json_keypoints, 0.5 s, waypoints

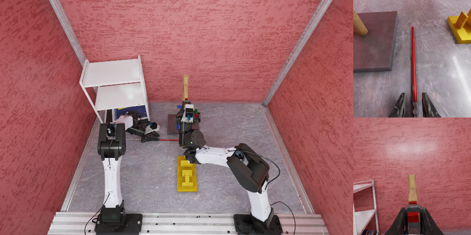R 426 12 335, 92 -3 39, -1 -100 -7, 24. L 441 169 28, -1 -84 -53, -100 2 -3, 23. Camera -116 57 901, 63 0 -77, 1 -100 1
{"right": {"points": [315.7, 15.8, 288.3, 426.5, 34.0, 336.0, 426.2, -10.1, 333.0]}, "left": {"points": [441.3, 270.0, 92.5, 419.2, 169.1, 27.8, 462.3, 168.1, 28.9]}}

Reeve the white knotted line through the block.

{"right": {"points": [316.1, 16.2, 287.5, 427.4, 29.7, 333.4, 427.2, -3.9, 331.5]}, "left": {"points": [439.1, 255.2, 77.5, 415.7, 154.2, 13.2, 459.3, 153.3, 13.7]}}
